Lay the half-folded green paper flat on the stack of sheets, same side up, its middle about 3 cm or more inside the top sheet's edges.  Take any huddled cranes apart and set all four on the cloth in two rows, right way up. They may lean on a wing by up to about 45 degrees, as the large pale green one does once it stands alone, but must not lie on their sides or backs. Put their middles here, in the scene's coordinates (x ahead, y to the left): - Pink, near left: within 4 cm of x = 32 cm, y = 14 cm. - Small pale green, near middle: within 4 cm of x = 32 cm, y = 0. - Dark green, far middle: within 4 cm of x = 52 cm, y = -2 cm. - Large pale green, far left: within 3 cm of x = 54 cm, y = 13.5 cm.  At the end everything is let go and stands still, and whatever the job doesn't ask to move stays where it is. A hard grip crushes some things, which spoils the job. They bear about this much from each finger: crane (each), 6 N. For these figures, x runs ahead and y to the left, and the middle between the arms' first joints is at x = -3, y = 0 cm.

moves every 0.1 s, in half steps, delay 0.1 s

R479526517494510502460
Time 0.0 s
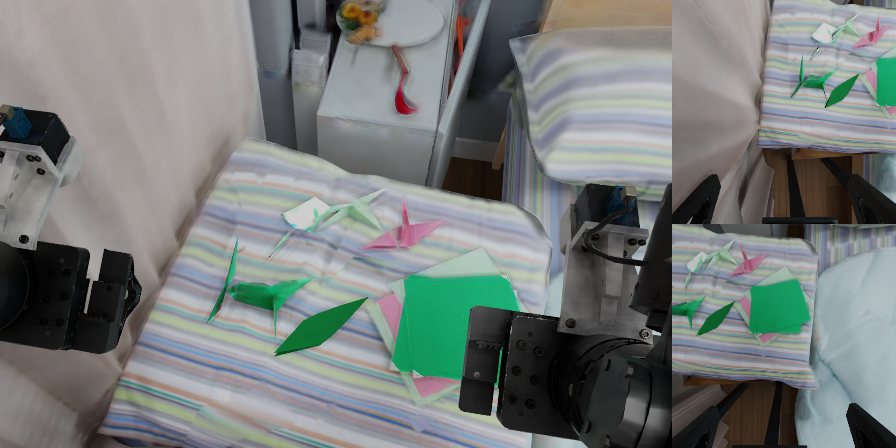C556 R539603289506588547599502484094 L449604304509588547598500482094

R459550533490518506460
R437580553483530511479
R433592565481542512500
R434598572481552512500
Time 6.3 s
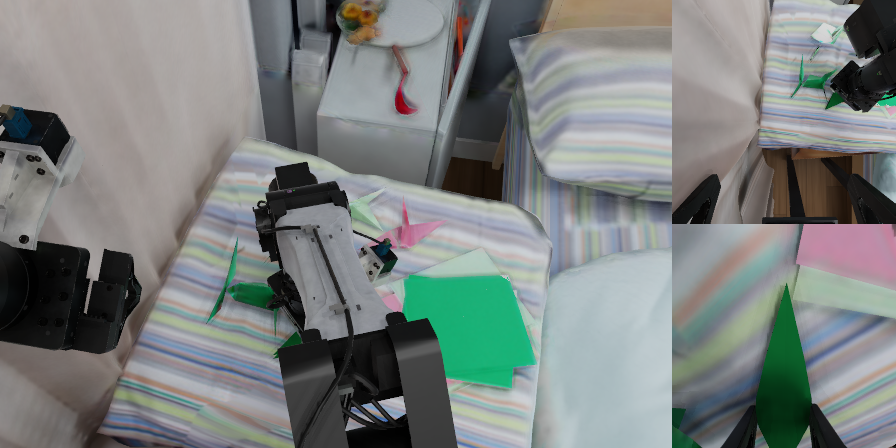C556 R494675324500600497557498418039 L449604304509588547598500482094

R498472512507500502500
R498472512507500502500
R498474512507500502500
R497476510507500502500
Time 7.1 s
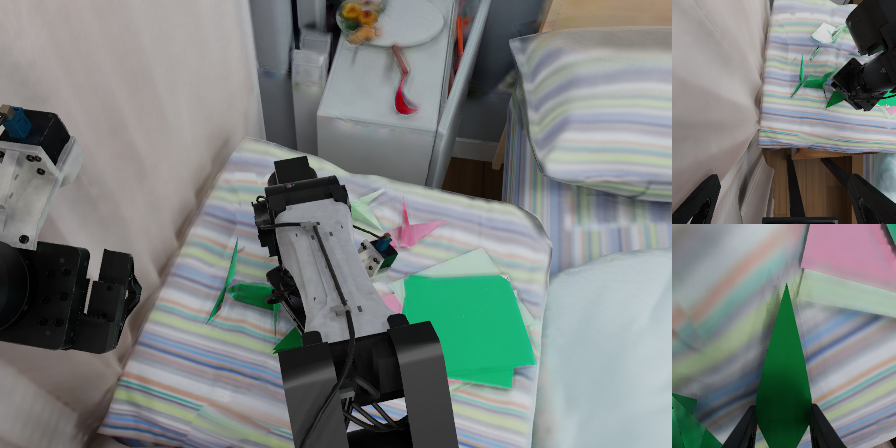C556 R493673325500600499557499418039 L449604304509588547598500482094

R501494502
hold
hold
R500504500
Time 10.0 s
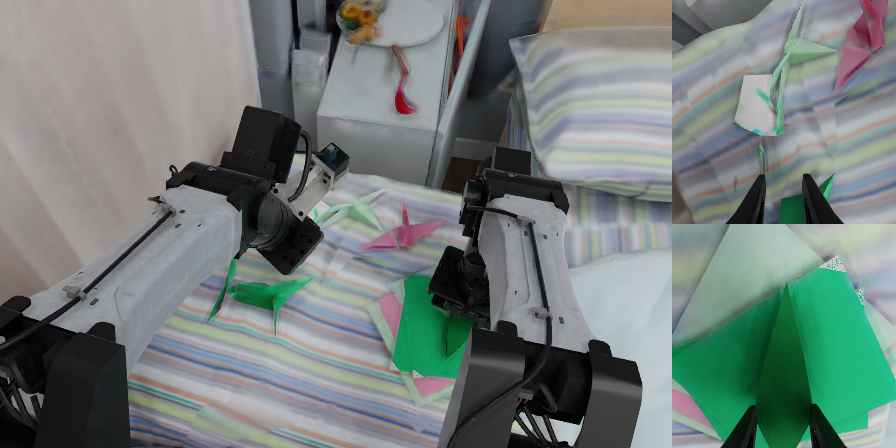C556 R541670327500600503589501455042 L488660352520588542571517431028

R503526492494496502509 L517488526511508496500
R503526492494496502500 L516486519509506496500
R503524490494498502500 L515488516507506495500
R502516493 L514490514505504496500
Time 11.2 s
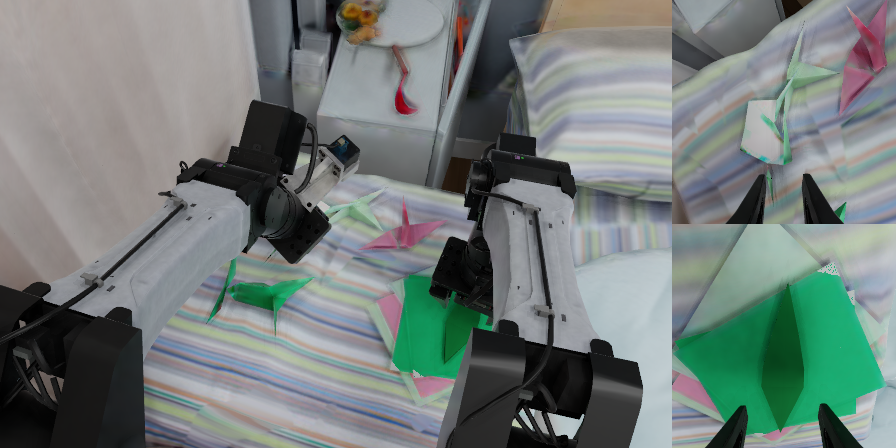C556 R541665327500600500590500457053 L491659356524586546567520429028

R498464490
R498466494
R500466500
R501466502
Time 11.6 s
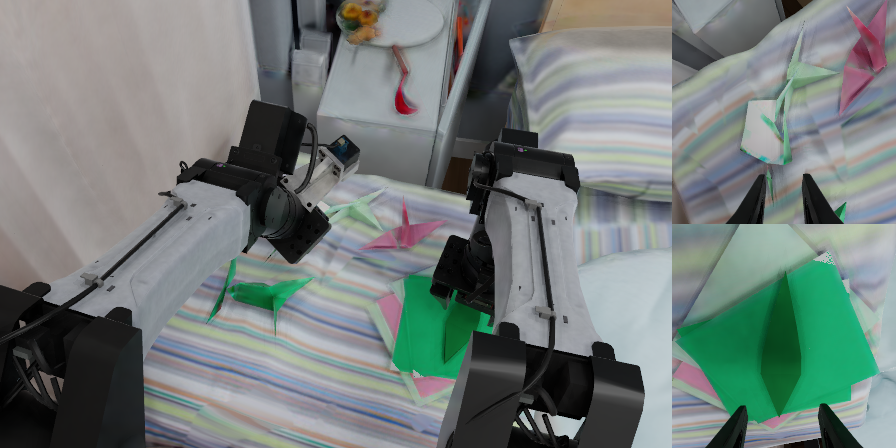C556 R541663326499600497590500457053 L491659356524586546567520429028

R501468504506500500500
R501472504506500500500
R501480504
R501490502
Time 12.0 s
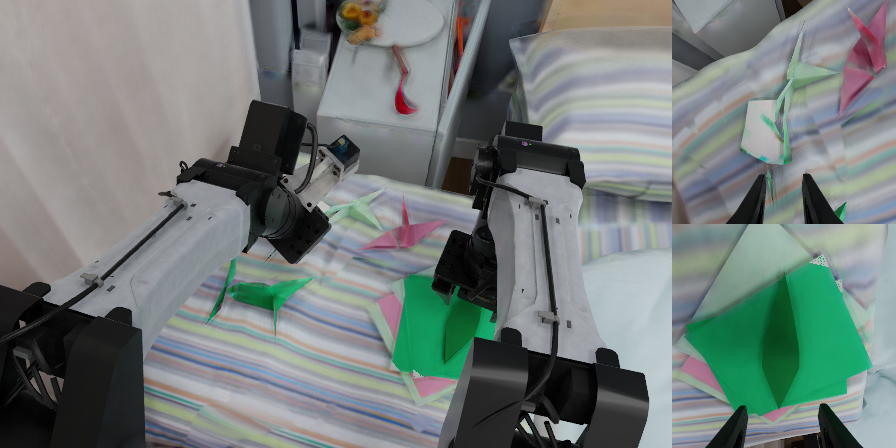C556 R541660326499600499590500457053 L491659356524586546567520429028

hold
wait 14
L505506507
L511512513498500501500
L516520519
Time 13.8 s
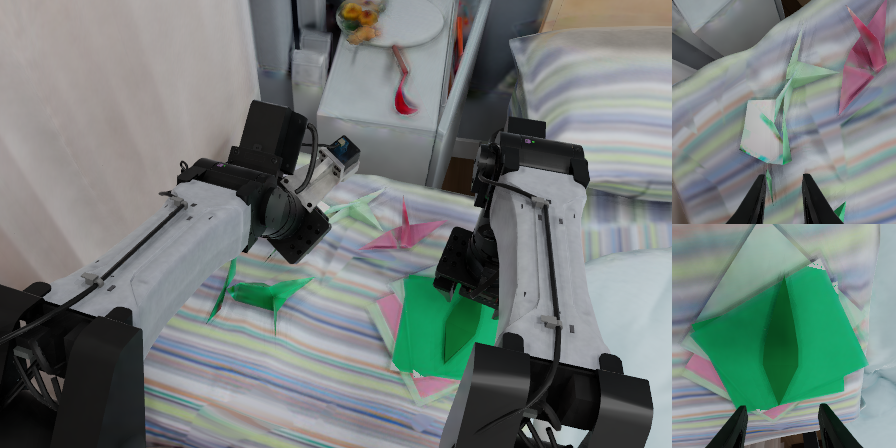C556 R541659326500600500590500457053 L491659357524586546567519429028

L516526519497500503500
L512530515
L508530514
L503524514
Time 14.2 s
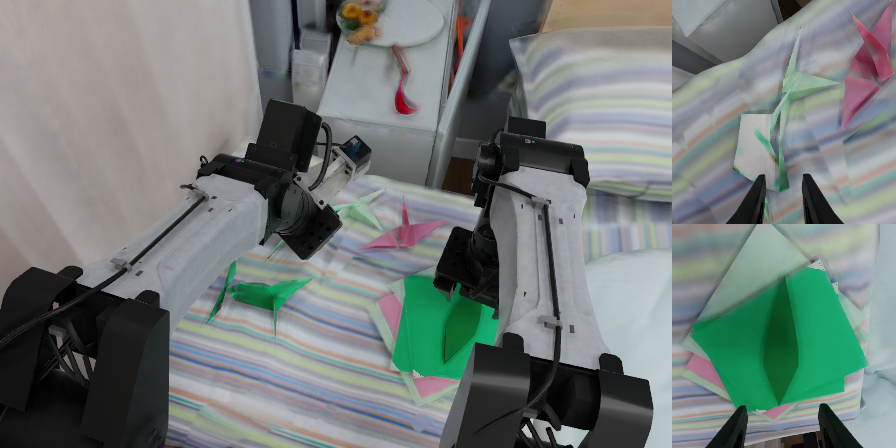C556 R541659326500600500590501457053 L494663359524587544566519427028

L501518514
L501510513
L501502513
L501498513
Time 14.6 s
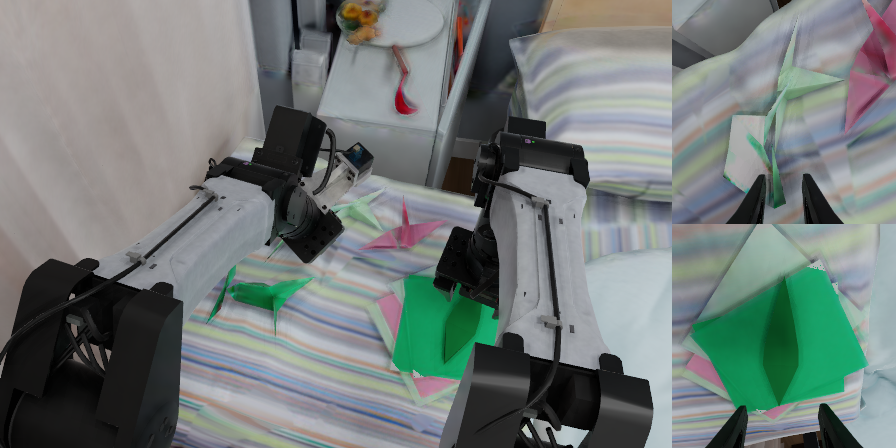C556 R541659326500600500590501457053 L494667360523588542566518427028

L501496513
L500498511
L500498511
L499500509
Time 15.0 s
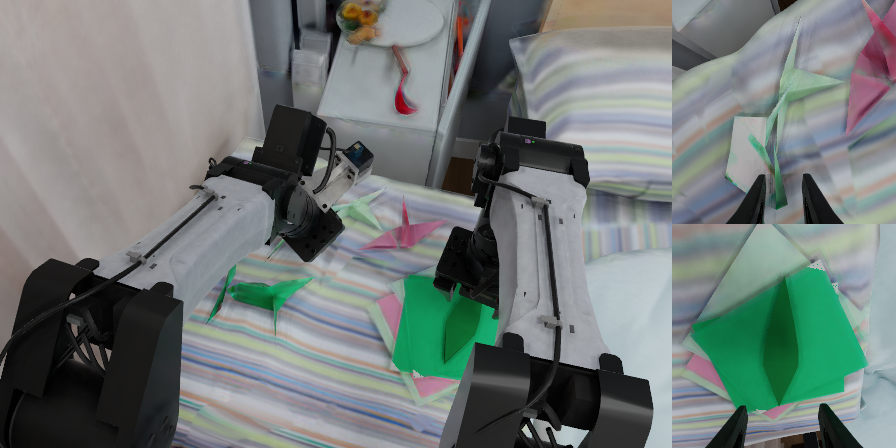C556 R541659326500600500590501457053 L495666360523587543566519427028

L500500506
hold
hold
hold
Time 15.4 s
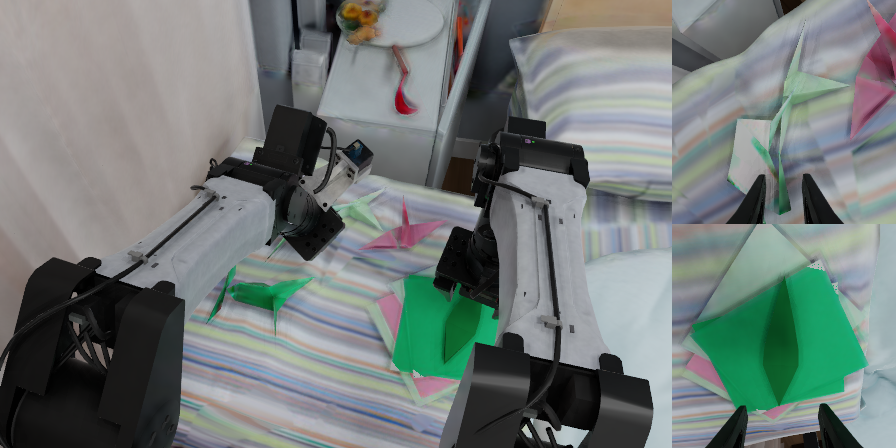C556 R541659326500600500590501457053 L495667361522587544567519428028

hold
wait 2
L499500498500500500480
L499500498500500500480
L499500498500500500490
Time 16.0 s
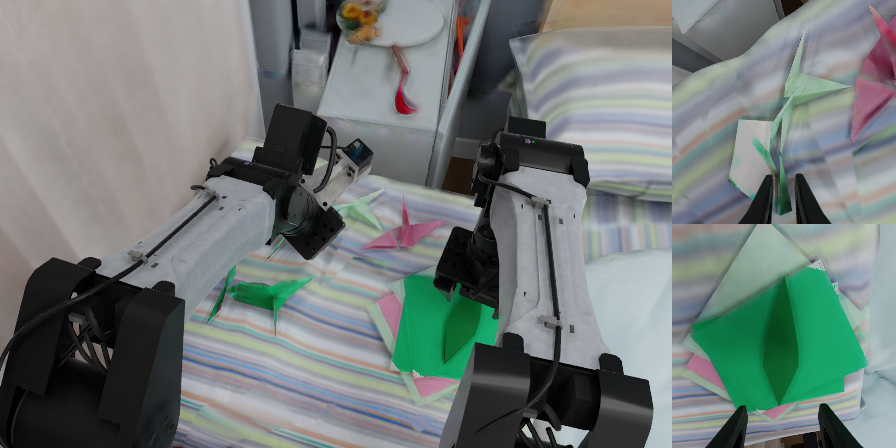C556 R541659326500600500590501457053 L495666361522587545567520428013

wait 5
L491492506
L483484511
L464476527
L447474540
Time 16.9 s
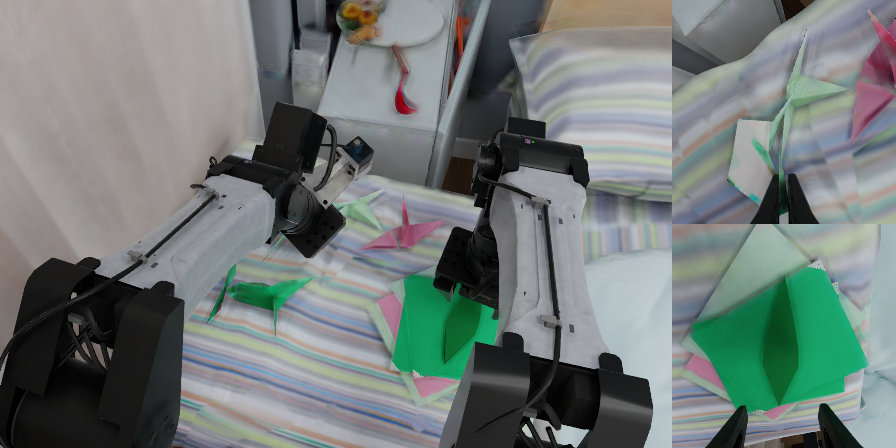C556 R541659326500600500590500457053 L495665362523586546567520429008

L427482550
L421492544492502501500
L447506519489506500500
L477512496489508500500
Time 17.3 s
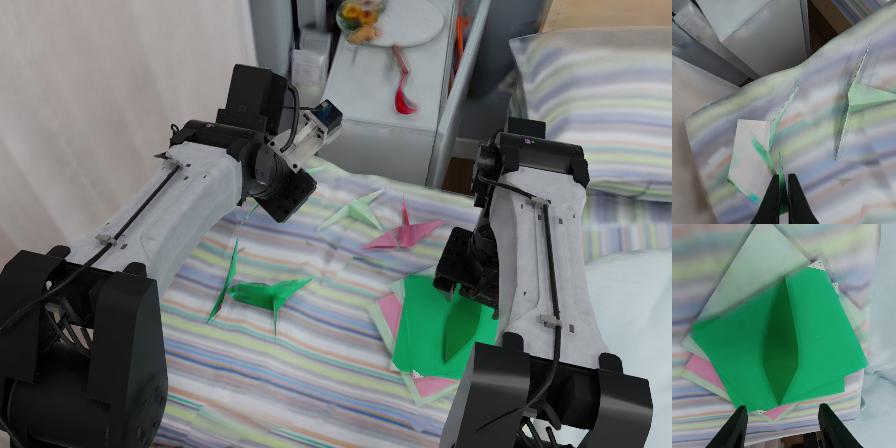C556 R541659326500600500590500457053 L484659373521584549569523431008

L500514483489508500500
L505512485491508499500
L506510489493506498500
L505508491493506498500
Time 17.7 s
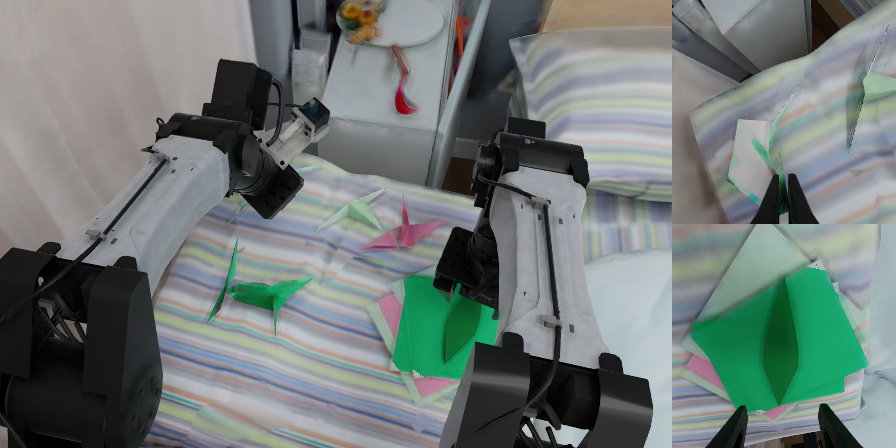C556 R541659326500600500590500457053 L482660372521586547568521430008

L506506493495504498500
L503504497
L501502497
hold
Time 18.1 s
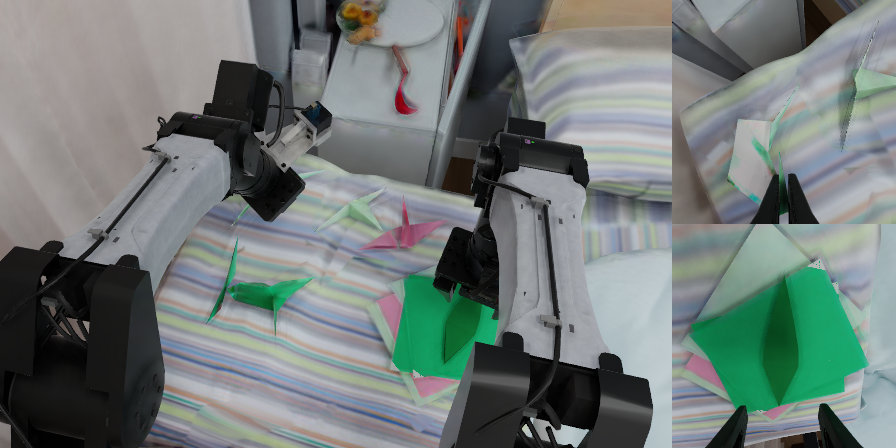C556 R541659326499600500590500457053 L482661371523587544567519428008

hold
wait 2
L498512501506478515500
L496524501509458529500
L492536501513438542500
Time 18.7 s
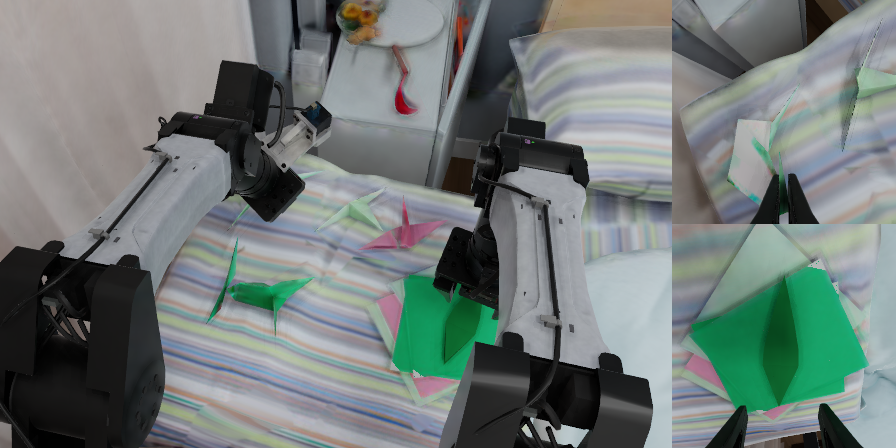C556 R541659326499600500590500457053 L482662371519587545569521431008

L488538503517428547500
L473540507517424549500
L457536511519424548500
L452512510518442536500
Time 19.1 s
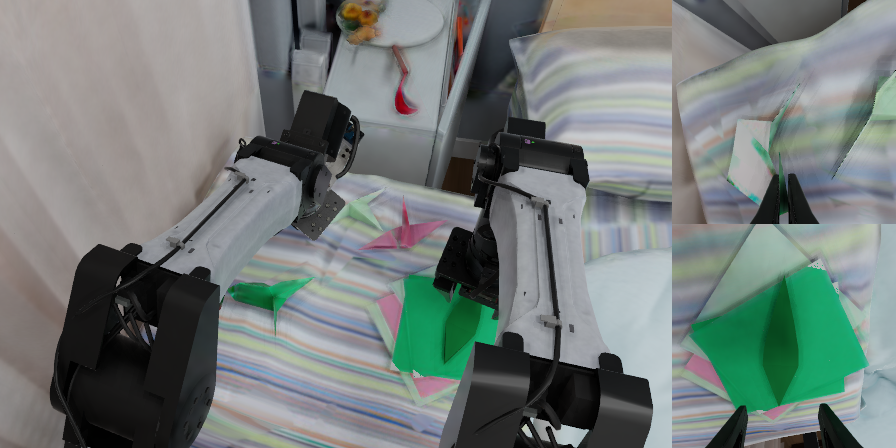C556 R541659326499600500590500457053 L488669371489586550578539450008

L449498501511458523500
L453490495508472514500
L464490497506482510500
L472492500506486509513
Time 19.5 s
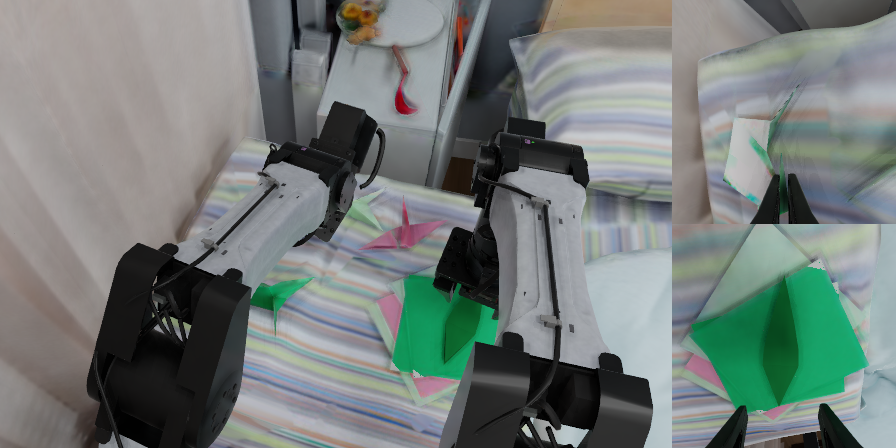C556 R541659326499600500590500457053 L485670371473582551580548465008

L474494500504490509513
L478496500503492507508
L483498500501494504500
L489500500
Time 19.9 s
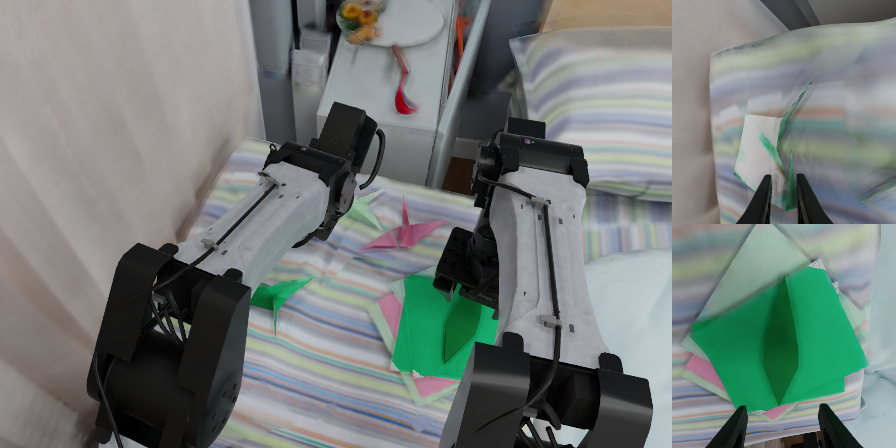C556 R541659326499600500590500457053 L483670372469580551580551469020

L493500498
L503490490
L511480485
L525470477497504497500
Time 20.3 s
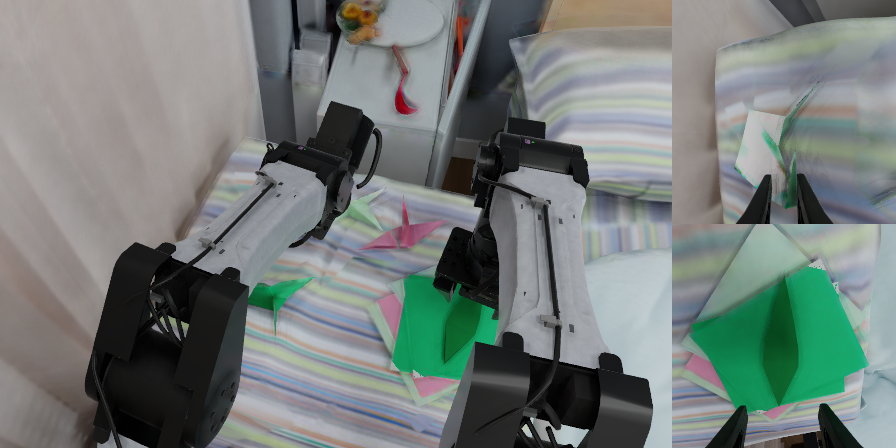C556 R541659326499600500590500457053 L481670371467580551580552471020

L541458473497508493500
L543458479492524475500
L551454486487538458500
L551456493484550444500
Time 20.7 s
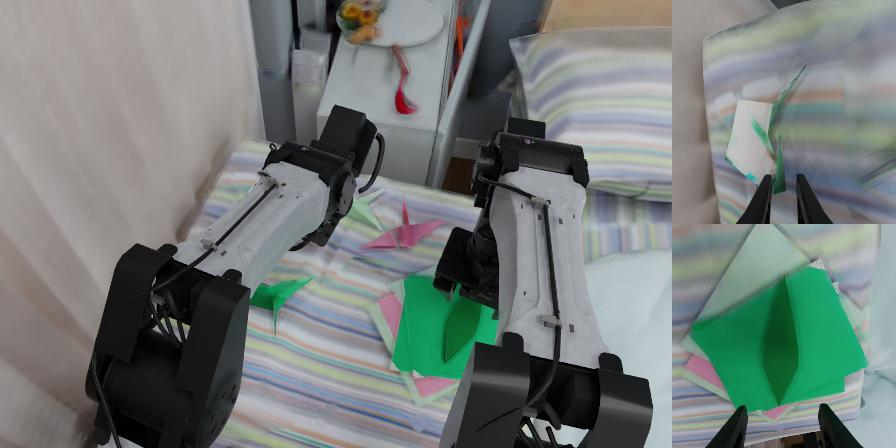C556 R541659326499600500590500457053 L483670368471583547581548466020

L546460501484556438500
L546472501480560435500
L555480498480564433500
L568478497481568430500
